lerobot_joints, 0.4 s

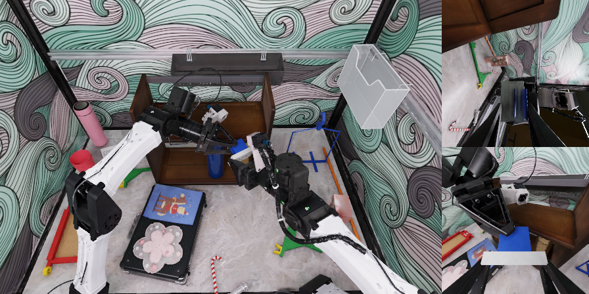R joints 29 60 48 -2 -6 3, 315 -112 321, 80 55 -22, 55 -83 -7, 72. L joints -31 121 125 -52 67 -36, 342 -79 337, -25 -92 -29, -22 -24 95, 41. Camera -127 -54 880, 65 0 -76, -1 -100 -1
{"right_j1.pos": 29.1, "right_j2.pos": 60.2, "right_j3.pos": 48.3, "right_j4.pos": -2.0, "right_j5.pos": -6.3, "right_j6.pos": 2.8, "right_grip.pos": 73, "left_j1.pos": -31.0, "left_j2.pos": 121.3, "left_j3.pos": 125.0, "left_j4.pos": -51.6, "left_j5.pos": 67.3, "left_j6.pos": -36.3, "left_grip.pos": 41}

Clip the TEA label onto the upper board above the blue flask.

{"right_j1.pos": 43.0, "right_j2.pos": 69.9, "right_j3.pos": 56.2, "right_j4.pos": -14.7, "right_j5.pos": 29.3, "right_j6.pos": 19.9, "right_grip.pos": 31, "left_j1.pos": -25.8, "left_j2.pos": 102.1, "left_j3.pos": 106.7, "left_j4.pos": -46.5, "left_j5.pos": 39.2, "left_j6.pos": -24.4, "left_grip.pos": 59}
